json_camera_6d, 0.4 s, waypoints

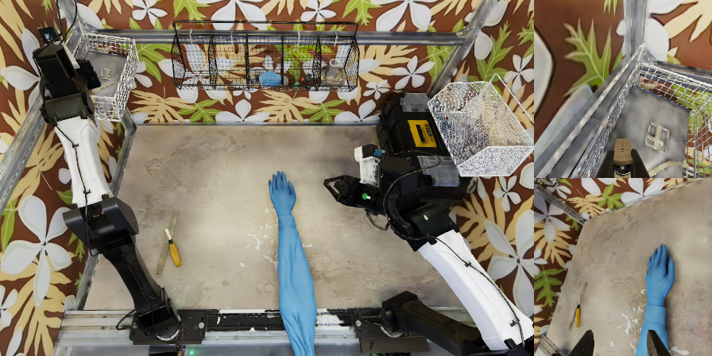R 166 16 770, -59 -25 77, 76 15 63, 38. L -498 -288 790, -41 -61 68, 91 -34 24, 13. Camera 943, 1 -54 -84
{"right": {"position": [0.166, 0.016, 0.770], "rotation": [0.274, -0.957, -0.098, 0.759, 0.153, 0.633], "gripper": 0.038}, "left": {"position": [-0.498, -0.288, 0.790], "rotation": [-0.081, -0.714, -0.696, 0.909, -0.339, 0.242], "gripper": 0.013}}

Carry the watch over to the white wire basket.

{"right": {"position": [0.166, 0.016, 0.769], "rotation": [0.274, -0.957, -0.098, 0.759, 0.153, 0.633], "gripper": 0.040}, "left": {"position": [-0.489, -0.289, 0.793], "rotation": [-0.079, -0.725, -0.684, 0.922, -0.315, 0.227], "gripper": 0.040}}
